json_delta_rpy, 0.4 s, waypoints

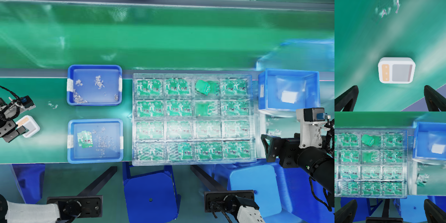R 271 -348 314, 45 3 -89, 1 -100 -2, 94. L 336 499 85, 1 0 -100, -79 -62 -1, 94. Camera 295 -2 816, 10 -7 -99, -1 -100 7

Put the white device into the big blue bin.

{"left": {"position": {"x": 3.2, "y": 11.5, "z": -12.3}, "rotation": {"roll": 0.1, "pitch": 0.8, "yaw": -0.6}}}
